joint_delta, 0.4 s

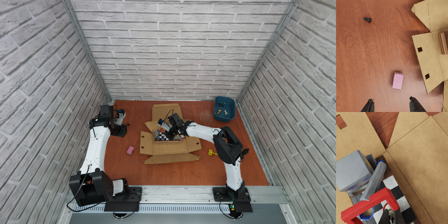R joints 43 118 83 -20 -11 -16, 358 73 69, 27 52 -81, 88 -47 0, 8. L joints 10 74 70 -62 8 19, 294 328 203, 41 -7 -91, -18 -98 -1, 38. Camera -124 64 901, 63 -1 -78, 0 -100 1

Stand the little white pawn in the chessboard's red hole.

R499493506487499499497 L500500500500500500499
